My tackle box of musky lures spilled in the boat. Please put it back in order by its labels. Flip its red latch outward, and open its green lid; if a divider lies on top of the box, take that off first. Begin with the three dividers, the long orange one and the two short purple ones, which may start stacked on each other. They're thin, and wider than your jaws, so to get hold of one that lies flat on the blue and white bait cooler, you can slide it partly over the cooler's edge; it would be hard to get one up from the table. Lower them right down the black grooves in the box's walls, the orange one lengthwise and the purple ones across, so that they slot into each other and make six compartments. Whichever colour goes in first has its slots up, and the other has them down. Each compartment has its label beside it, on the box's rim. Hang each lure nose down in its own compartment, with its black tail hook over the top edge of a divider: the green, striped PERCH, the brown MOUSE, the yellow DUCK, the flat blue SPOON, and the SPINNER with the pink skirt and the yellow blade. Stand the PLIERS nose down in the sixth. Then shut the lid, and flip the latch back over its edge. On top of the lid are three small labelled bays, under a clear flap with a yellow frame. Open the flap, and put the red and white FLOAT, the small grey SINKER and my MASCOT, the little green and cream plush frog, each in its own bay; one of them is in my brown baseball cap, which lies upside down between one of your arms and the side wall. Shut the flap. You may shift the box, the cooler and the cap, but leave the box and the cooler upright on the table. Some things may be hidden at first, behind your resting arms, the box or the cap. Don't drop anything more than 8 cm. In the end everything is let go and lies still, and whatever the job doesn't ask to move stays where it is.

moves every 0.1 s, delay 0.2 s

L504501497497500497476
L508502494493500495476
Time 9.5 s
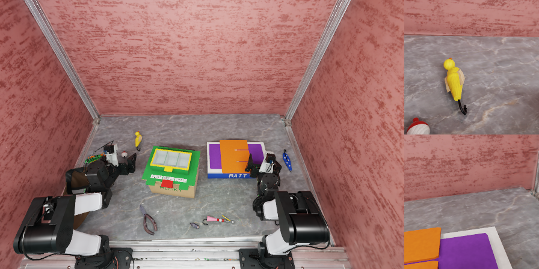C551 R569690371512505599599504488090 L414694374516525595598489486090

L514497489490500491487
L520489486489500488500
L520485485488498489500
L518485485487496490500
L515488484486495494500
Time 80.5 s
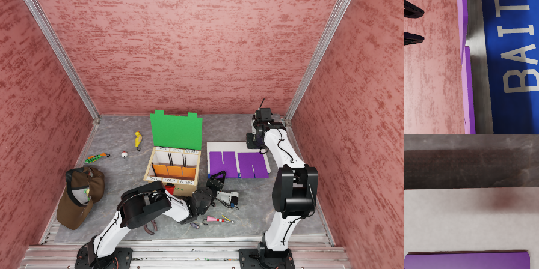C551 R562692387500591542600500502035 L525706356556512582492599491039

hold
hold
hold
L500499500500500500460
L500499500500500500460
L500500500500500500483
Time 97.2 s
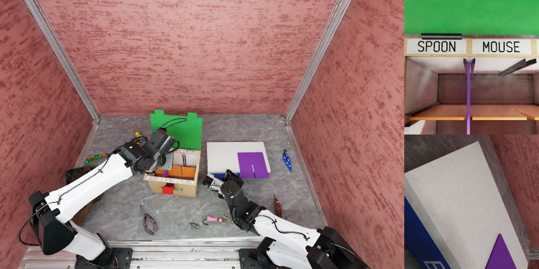C551 R531697350496537593531412536040 L463674354507583555599499489025

R543500492515525475500 L497495498
R536496494515528481500 L498495499
R531494496515529486500 L499496499
R522491499515525493500 L499498499
R513489502514521498500
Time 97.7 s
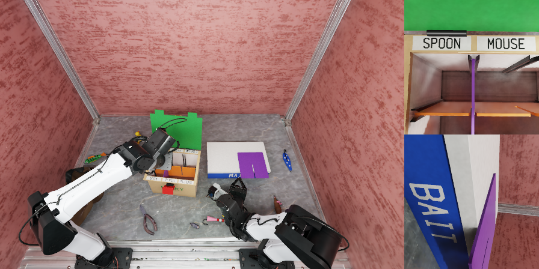C551 R544705346531523592502403524040 L463673354506584555599500490025

R505486503513514503500
R502486503511510505500
R503489501508507505500
R503492500506505504500
R502493501505504503500
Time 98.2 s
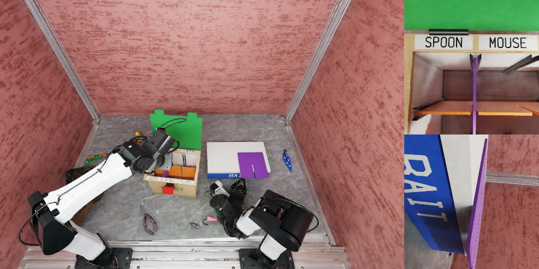C551 R547704346545514588501401515040 L462673353505584554599500490025

R502494500504503502500
R501495501503502502500
R500497501
R499498501
hold
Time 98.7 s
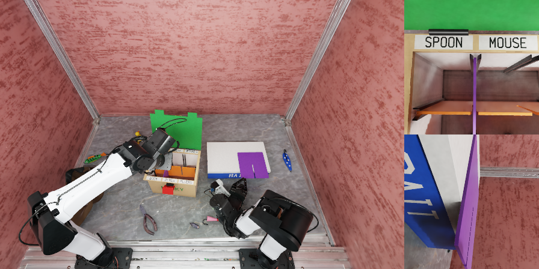C551 R547702346547511588503401511040 L462673353505584554599500490025

hold
hold
hold
hold
hold
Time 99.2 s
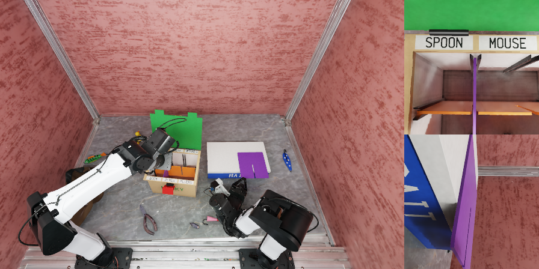C551 R547702346547511588504401510040 L462673353505584555599500490025

R500501501
R500501503500500501500
R502502505
R502503507
R503504509
R503505511
R504504513
R504503515499497500500
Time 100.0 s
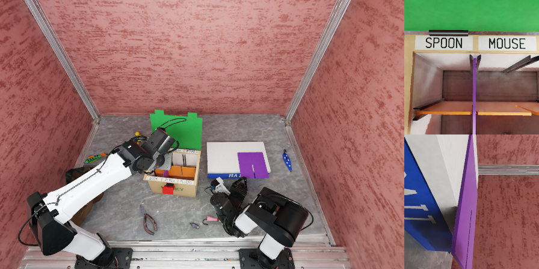C551 R548703348548511587505401509040 L462672353506583555599500490025

R505502517500496500500
R505502518499496499500
R504502515499496499500
R503500513499496499500
R499499509500496500500
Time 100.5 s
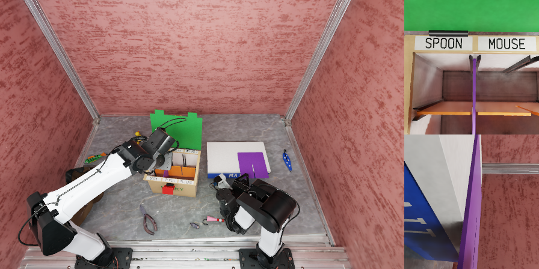C551 R552705353550511586504401510040 L462672353506583555599500490025

R498500507500496500500
R497500505500497500500
R498501504499497499500
R498501503
R499501503
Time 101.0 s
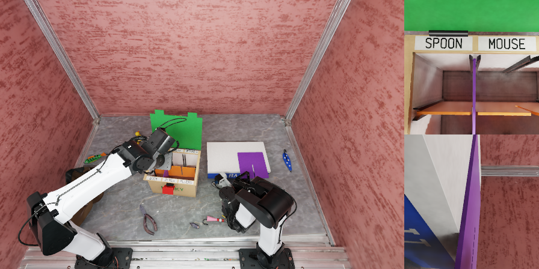C551 R552704355548511587504401510040 L462672353506583555599500490025

R499501502
hold
hold
hold
hold
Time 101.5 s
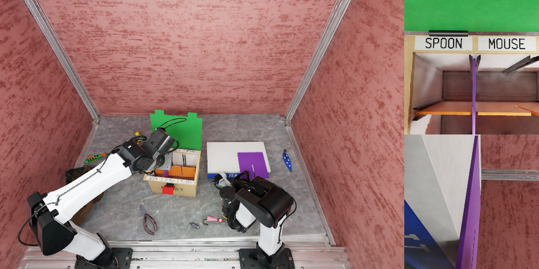C551 R552704356547511588503401511040 L462672353506583555599500490025

hold
hold
R501501499500500500461
R501501499500500500461
R501500499500500500482
R501504499
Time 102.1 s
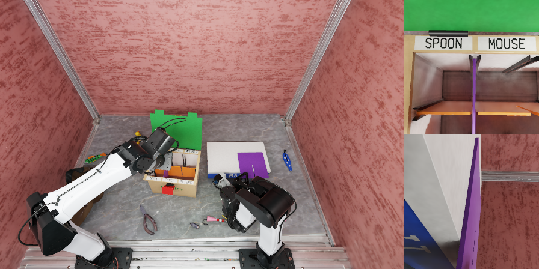C551 R551703356546510588505400509004 L462672353506583555599500490025

R501506498497500498500
R501506499497500498500
R501506499497500498498
R501506499497500498498
R501506499497500498498
R501505499497500498498
R501505499497500498498
R501505499
R501505498
R501505498
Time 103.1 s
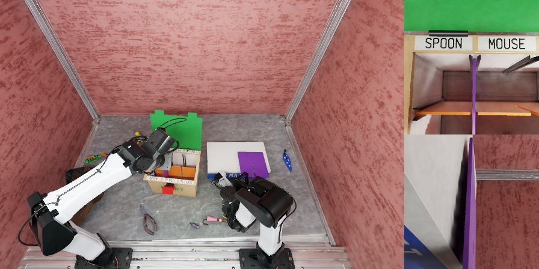C551 R551703356547509588505400508003 L462672353506583555599500490025

R501504498
R502504498
R501504498
R501504498
R502504498
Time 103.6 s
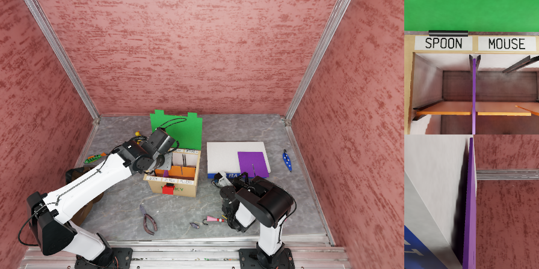C551 R551703356547509588505400508003 L462672353506583555599500490025

R502499498499500500498 L500500500500500500514
R501495498 L500500500500500500514
R501483498501500502498 L500501499499500500508
R501473499504500504498
R496465499507497506498 L504492496495497494500
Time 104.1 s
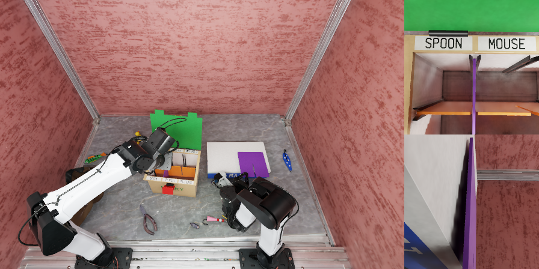C551 R552702356547511588503401511003 L462672353506583555599500490039

R490459499510495508498 L508483494490494488500
R471453491512485510498 L514462492485487477500
R453450483512475512498 L518451491479481469500
R439447472516467520498 L514449486474477466500
R436445467518465528498 L511452479469476465500
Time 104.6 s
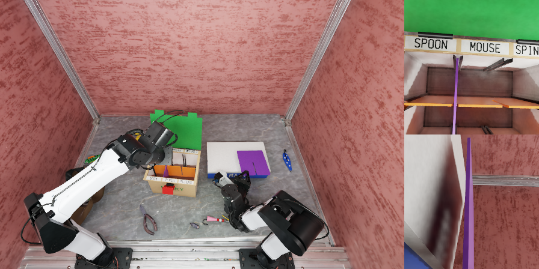C551 R547694353535512593505401511003 L468659353519584551598479498039

R436442464518465539498 L507466477470479471500
R436439464517465548498 L504476479473482477500
R435435465514465554498 L501495484479488487500
R435434465512464557498 L500506490484493494500
R435430464509463559498 L500512495489496498500
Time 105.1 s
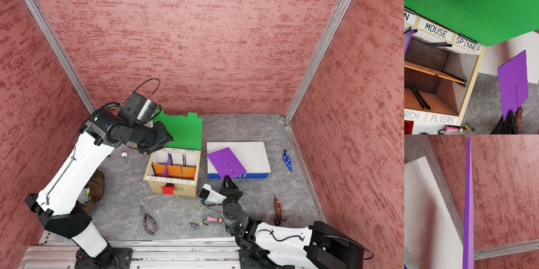C551 R521681339486504599534406508003 L471639348542582539580447527039

R435421462508462561498 L500510499493497500500
R445421466506468556498 L500508502495498500500
R456422471505473551498 L500508503495498500500
R475434478505482540498 L500507503496499500500
R488444484506488531498 L500504502
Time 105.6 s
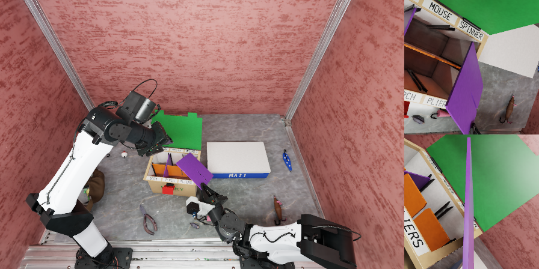C551 R498673329451492587563428529003 L471641346542584534579448533039

R495451487506491525498
R497454489506493523498
R498455490506494521498
R498456490506495521498
R500459492505496519498
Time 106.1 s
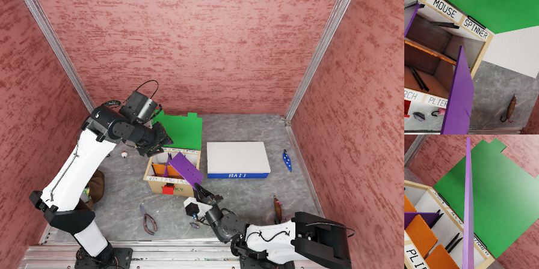C551 R495669327446487583568435534003 L471642347541585532578449535039

R504463495505498517498
R508471499504501514498
R509477500503502511498
R507482501503502509498
R506487501502502506498
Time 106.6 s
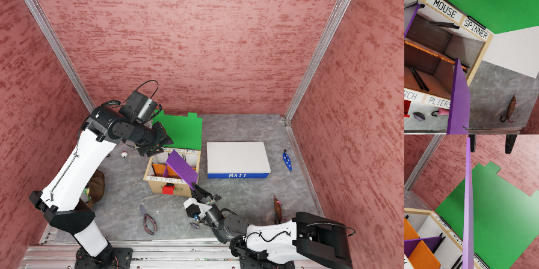C551 R493662325444478580573442536003 L471642347541585532578449535039

R505492501501502504498
R503498502
R502500501
R501502501
R500502501
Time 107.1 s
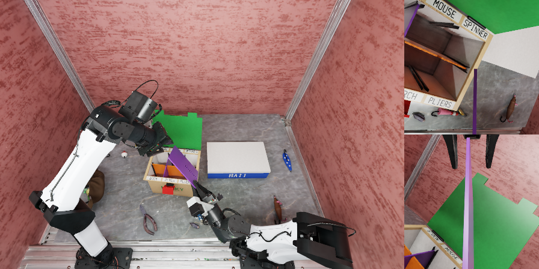C551 R495658324446473579577447535003 L471642347541585532578449535039

R500502500
R499502500
R499502500
hold
R499502500
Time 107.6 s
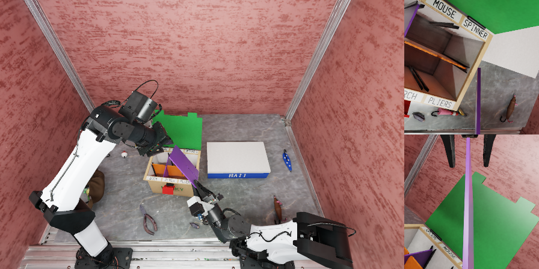C551 R495658325446473580577446534003 L471642347541585532578449535039

R499502500
hold
L503502502500501499500
L507504504500502497500
L511511505500502497500
L514518506499503497500
L517521503500503497500
L520520501501502497500
L518516498502502497500
L517511497502501498500
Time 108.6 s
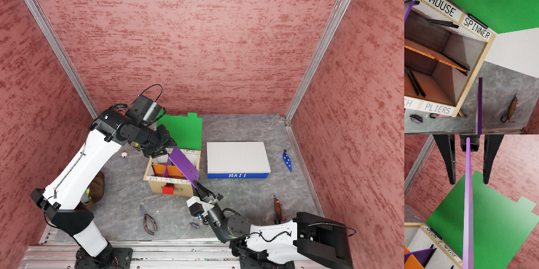C551 R495659325446474580577446534003 L474650349543586529578449536039

L512505498
L508501499
L505501499
L503501498
L503502497
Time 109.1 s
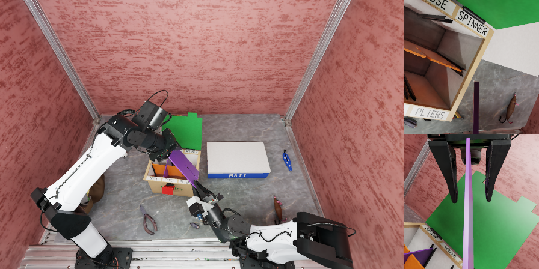C551 R495659325446474580577446534003 L478652349545584529577447535039

L503502497
L502502497
hold
hold
L500500500500500500460
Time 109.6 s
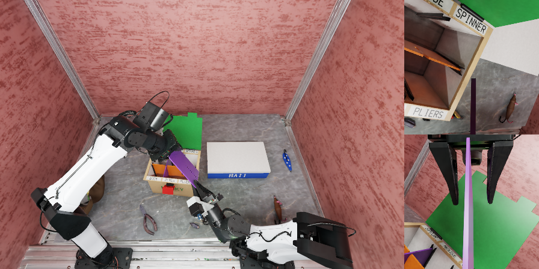C551 R495659325446474580577446534003 L479653348545584529577447534039

L500500500500500500460
L500500500500501500483
hold
hold
hold
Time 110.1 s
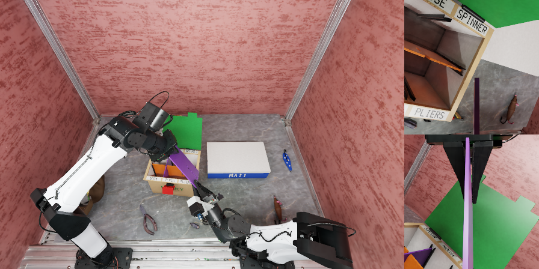C551 R495659325447473580577446534003 L478653348544584530578447534003

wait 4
R501501499500500500528
R502500499500501500528
R510505486500500499520
R517509473
R514510464503494495500
R509509466505491491500
R502503478505489490500 L500501506505501504497
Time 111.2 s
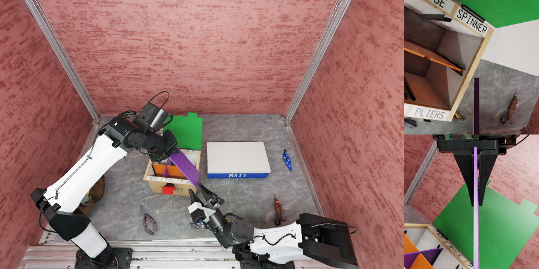C551 R496659317442473577575446538030 L478653348545584530578447534003

R495505485504487489500 L498502511511502508497
R491513495500486488500 L499502519520505517497
R487519502496484488500 L500503524528509525497
R491523513488485491500 L500502526533511531497
R494522518481485495500 L499501530535512535498
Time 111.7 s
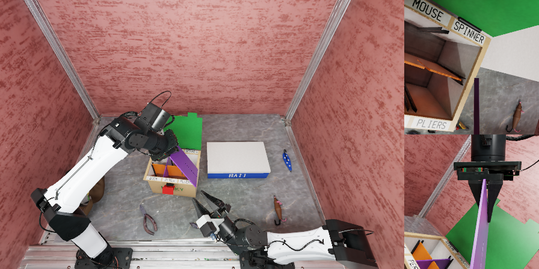C551 R498656312431472567567441545030 L479652350538584539584451523003

R500526524472486499500 L497500530534510537497
R506531527465487502500 L497496530534509539497
R514537527457490507500 L498496524528507534498
R519541525450492511500 L498496518523506530497
R517536514454494513500 L497498514515503521498
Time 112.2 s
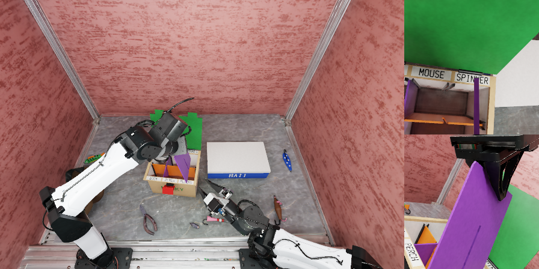C551 R503661326428488568566458562030 L481650357518573566598482494003

R513530506460495514500 L496501511509501514497
R504521497473495510500 L496503509505499510498
R500513495483495506500 L497505507503499507498
R499506496491497503500 L498506506503499506498
R499501498496498502500 L499506505502499505498
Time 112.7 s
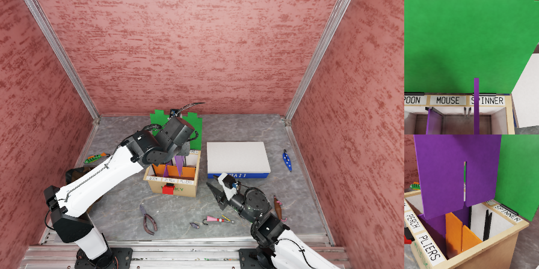C551 R509671331426507567567495574030 L480648359511567573599496489003

R500498499 L499506504502499505498
R500497500 L500504503501499503497
R501497500
R501498500
hold
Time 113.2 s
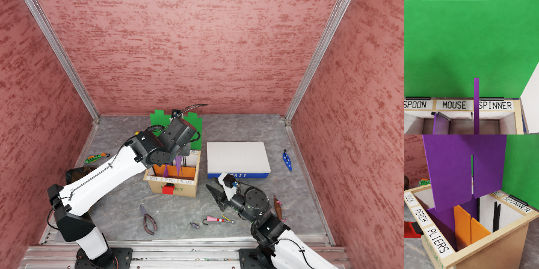C551 R509671331425509565565499576030 L480650360507566575599502490003

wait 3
L500501499
L500502498500500498498
L498504496501500497498
L496505494501500496498
L494498493502500495498
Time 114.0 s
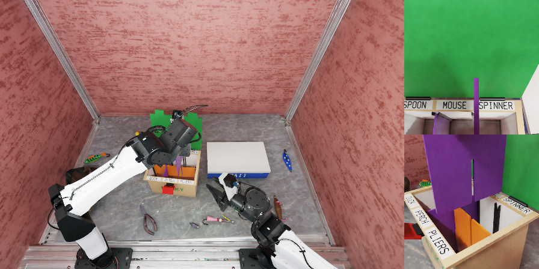C551 R509671331425508565565499576030 L480653360506567574599503490003

L494490494504500493498
L496486495503500493498
L497487496502500494498
L498488497502500496498
L498489497501500496498
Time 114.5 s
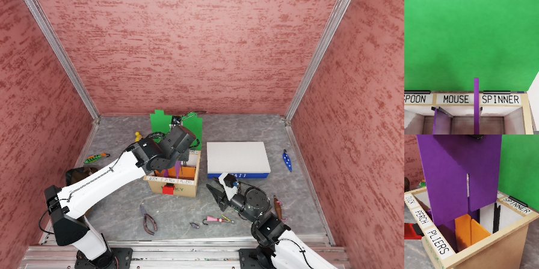C551 R509671331425508565565499576030 L478656359506566575599502490003

L498489497501500496498
L498489497501500496498
L498490497501500496498
L499491497501500496498
L500495498
hold
L501502500
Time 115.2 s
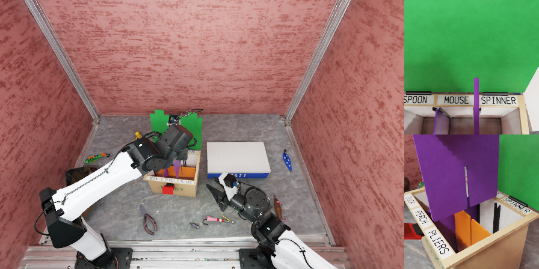C551 R509671331425508565565499576030 L478652358509565576599499490003

L501502501
L501502501
L501502501
L500502501
L500502501
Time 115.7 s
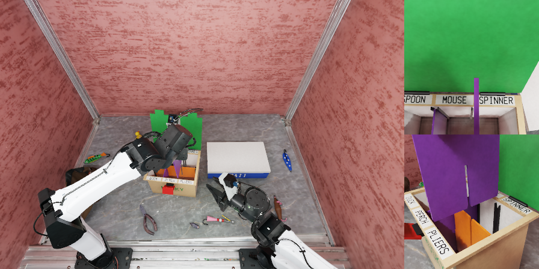C551 R509671331425508565565499576030 L478652358509565576599498490003

L500502500
L500502500
L500502500
L501505501499500502498
L501508502
L503513503498500503498
L505518504497500505498
L506520505496500505498
L507522506496500506498
L506519505497500505498
L504516503497500504498
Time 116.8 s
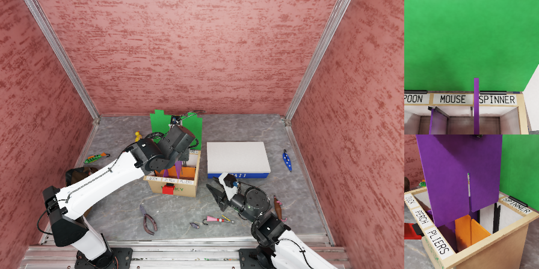C551 R509671331425508565565499576030 L479657359507567574599501490003

L502510502498500503498
L502507501
L502507501
L502507501
L502507501
L502507501
L502506501
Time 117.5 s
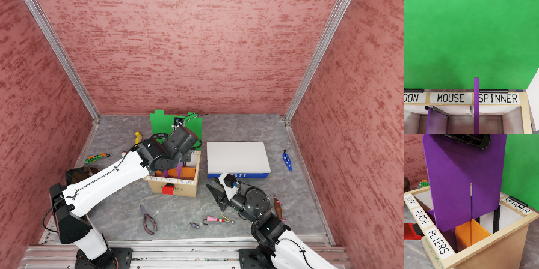C551 R509671331425508565565499576030 L480659360506568573599503490003

L501502501
hold
L500497500
L500497500
L500497500
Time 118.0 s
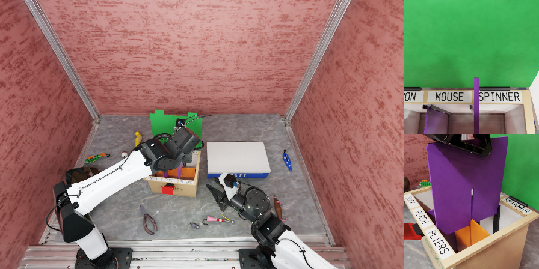C551 R509671331425508565565499576030 L481661360505569572599504490003

L500497500
L500498500
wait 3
L500501500501500499498
L500504501502500498498
L499512500503500497498
L498519499504500496498
L498523499504500495498
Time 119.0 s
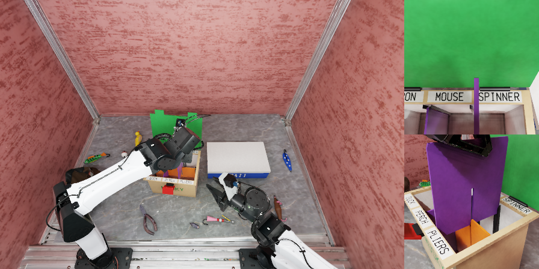C551 R509671331425508565565499576030 L480664360504569572599505490003

L498525500504501495498
L499531501503501496498
L500535501503501497497
L500537501502500497498
L499539501502500498497
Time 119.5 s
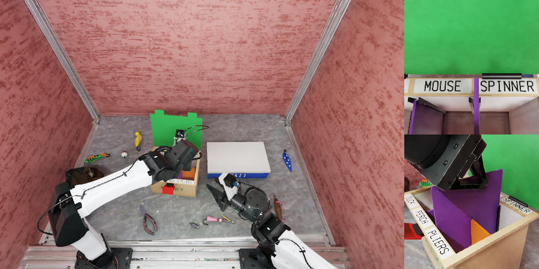C551 R509671331425508565565499576030 L480677360506568573599503490003

L499534500
L498531500501500499497
L498520500
L499513500
L498513499
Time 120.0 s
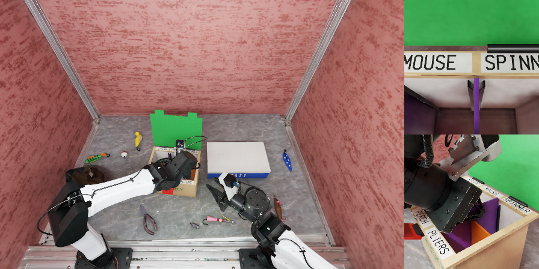C551 R509671331425508565565499576030 L479688359507566575599501490003

L498513499
L498513499
L498513499
L498513499
L498513499
L498512499
L498512499
L498512499
L498513499
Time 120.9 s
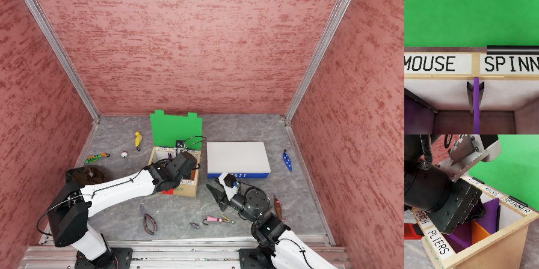C551 R509671331425508565565499576030 L479688359507566575599501490003

L498513499
R500508500496500496514 L497510499498501502524
R501516500493500492514 L497507498498501502524
R503524498490500486507 L496504498497501503517
R504528497487499481500 L496501497497500503500
R507532494486499478500 L494493495497500504500
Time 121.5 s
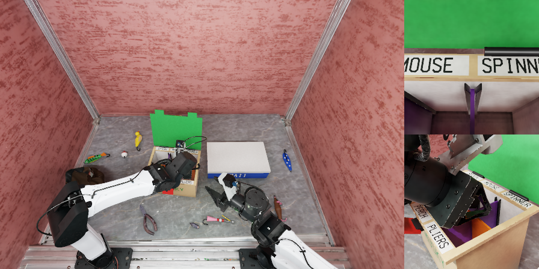C551 R509674330425515565565499576043 L480688360508565575599500490026

R510535491484498476500 L494484493497500504500
R514538486483497475500 L495472492498500503500
R517537483482497474500 L495463490
R519536478482496475500 L495463490
R522534475482495475500 L493465491500500500500
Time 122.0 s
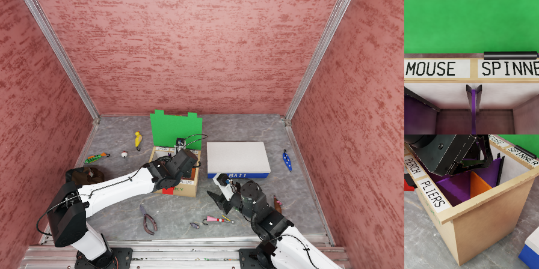C551 R512682328431542559563495577043 L480683359507567574599502489026

R525532471482494475500 L491477492
R527529468481494475500 L491487493
R528526464480493476500 L493492495
R530523462480493476500 L494492496
R533519459480493477500 L495491497
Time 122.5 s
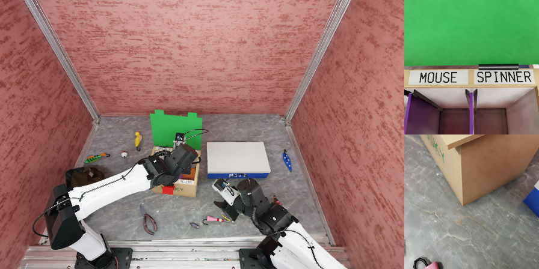C551 R519689320443569545557494582043 L480676357507567574599502488026

R534516457479492477500 L496491497
R530512462482493481500 L496491498
R525509468485494484500 L497492498
R518508477489495489500 L498495499
R512506484493497493500
